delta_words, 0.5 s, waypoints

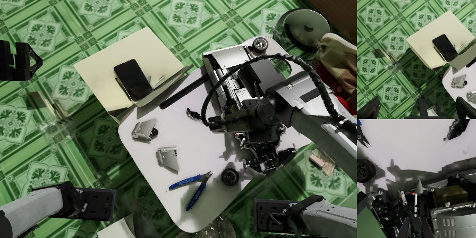R 162 636 152, -10 99 -1, -9 0 100, 15. L -330 435 242, 4 89 45, 100 -1 -6, 93. Camera 746, -2 96 27, 100 2 0

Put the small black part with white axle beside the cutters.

R right 4 down 1 away 4 cw 26 tipright 1 open 5 L right 0
